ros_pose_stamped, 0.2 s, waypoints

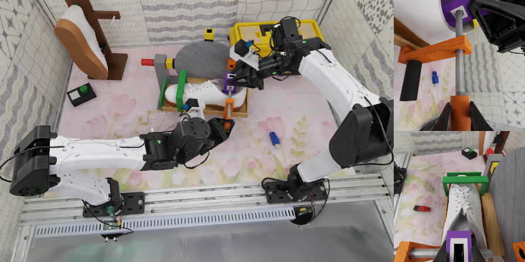R 297 -107 256, 14 84 -52, 99 -17 -1, 24. L 150 -77 227, 57 -74 -35, -7 -47 88, 21. Camera -192 26 833, 48 -2 -88, -7 -100 -2
right_pose: {position: {x: 0.2973, y: -0.1065, z: 0.2559}, orientation: {x: -0.668, y: -0.562, z: -0.370, w: 0.318}}
right_gripper: {position: 0.0242}
left_pose: {position: {x: 0.1503, y: -0.0771, z: 0.2268}, orientation: {x: 0.812, y: 0.125, z: 0.273, w: 0.501}}
left_gripper: {position: 0.0212}

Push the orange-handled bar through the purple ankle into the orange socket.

right_pose: {position: {x: 0.2972, y: -0.1063, z: 0.2560}, orientation: {x: -0.668, y: -0.562, z: -0.370, w: 0.318}}
right_gripper: {position: 0.0000}
left_pose: {position: {x: 0.1633, y: -0.0798, z: 0.2247}, orientation: {x: 0.809, y: 0.122, z: 0.286, w: 0.499}}
left_gripper: {position: 0.0000}
